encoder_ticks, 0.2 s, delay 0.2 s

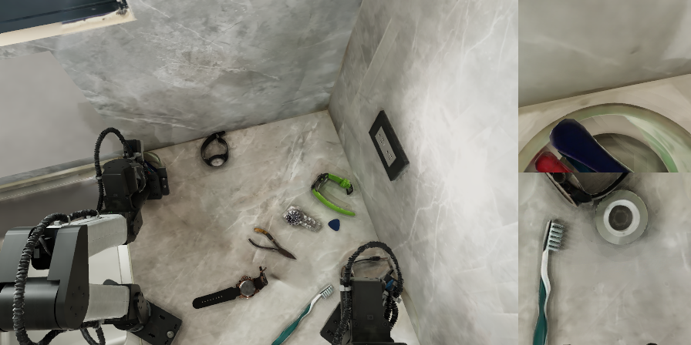R joints 26 61 50 -70 8 35, 175 -171 137, 22 -5 -97, -17 -99 1, 37. L joints 29 87 18 27 0 0, 292 392 26, 65 37 -66, 49 -87 0, 82. Camera 109 -14 864, 34 17 -93, 45 -89 0
2349,2737,2617,1257,2144,2451,37,2376,3043,2258,2360,2043,2043,82

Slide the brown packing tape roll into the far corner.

2349,2737,2617,1257,2144,2451,38,2269,2974,2189,2321,2040,2047,79
